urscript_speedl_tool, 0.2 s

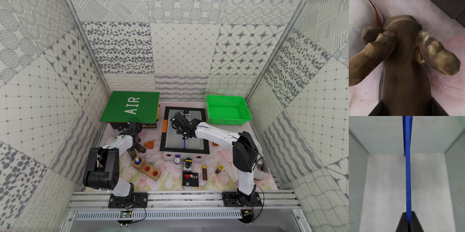R 82 749 516, 4 77 64, 100 -1 -6, 5. L -274 836 450, -35 86 37, 70 -2 72, 48. Camera 886, 2 77 63, 100 -2 0

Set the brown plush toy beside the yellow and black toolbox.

speedl(in_tool([-0.018, 0.002, 0.015, -0.01, -0.01, 0.01]), a=5) # right
rq_move(255) # right
speedl(in_tool([0.000, 0.000, 0.000, 0.00, 0.00, 0.00]), a=5) # left
rq_move(222) # left
